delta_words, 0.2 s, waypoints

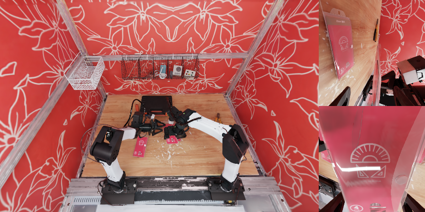R 66 779 381, -32 94 -7, 93 33 18, 85. L 7 777 453, 94 31 16, 30 -95 7, 65. Camera 897, -1 77 64, 100 2 0

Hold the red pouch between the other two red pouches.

R right 13 down 5 away 9 cw 3 tipright 3 close 41 L down 2 near 8 cw 1 tipright 1 open 1
